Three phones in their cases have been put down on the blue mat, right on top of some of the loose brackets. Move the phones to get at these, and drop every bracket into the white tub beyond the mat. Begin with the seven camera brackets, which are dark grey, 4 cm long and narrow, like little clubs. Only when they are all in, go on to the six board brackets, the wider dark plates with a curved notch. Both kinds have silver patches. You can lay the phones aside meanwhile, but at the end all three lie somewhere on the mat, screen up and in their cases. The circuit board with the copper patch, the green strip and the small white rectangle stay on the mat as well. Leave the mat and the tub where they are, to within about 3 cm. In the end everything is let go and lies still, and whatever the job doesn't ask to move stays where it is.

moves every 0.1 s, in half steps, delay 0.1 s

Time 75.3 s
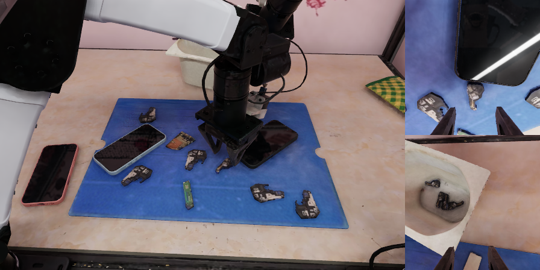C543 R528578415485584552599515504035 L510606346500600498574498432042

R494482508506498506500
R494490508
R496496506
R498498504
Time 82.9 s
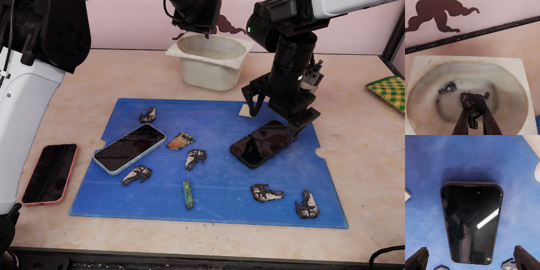C543 R534600364496600503562505421092 L504576431536571560591487460013

R485522479485502491500 L506528528506500496490
R485520481485500491500 L503530526
R491518482485500491500 L503530526
R497518484487502491500 L501534524
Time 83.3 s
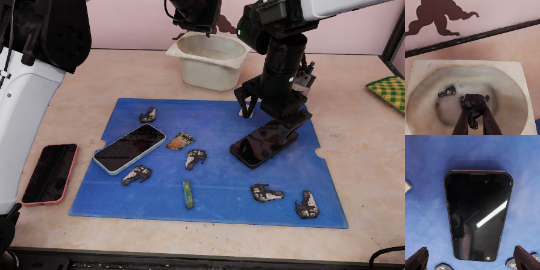C543 R531601363496600502562504422092 L504576432537570561591487460013

R501518484487502491500 L501532520
R503518484487502491500 L503518514
R503518484487502491500 L507502510506500498523
R503518484487500491500 L506494508506500496523
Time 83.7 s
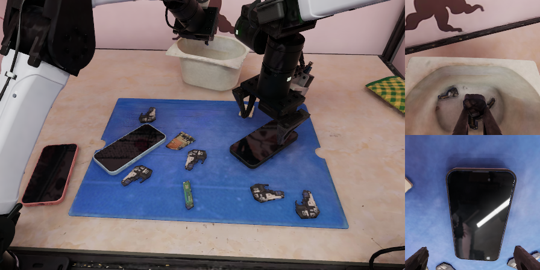C543 R530601364496600502562504421092 L504582434536571561591487461014

R505516486490500493500 L504494506504500498519
R505508490492500494500 L504494504
R504500496 L504492504
L504492504
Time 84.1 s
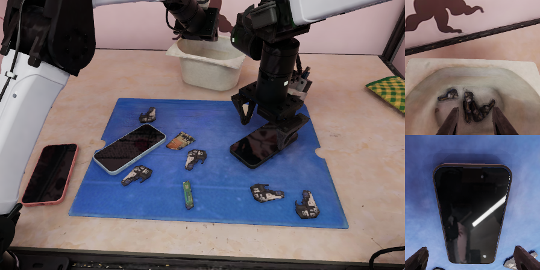C543 R530603362499600497562498421092 L504582435536570562591487461035

L504492504
L504492504
L504494502
L504494502
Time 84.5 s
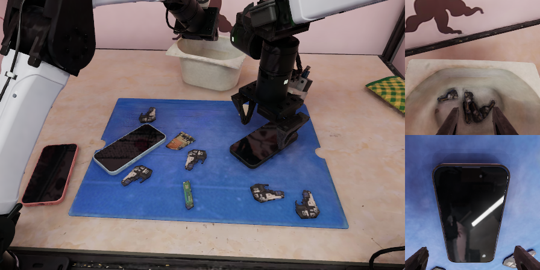C543 R530603361500600496562497421092 L504582435536569562591487461035

L504494502
L502496502
L502496500
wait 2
R508504506
R515508511
R515536511
R511564509
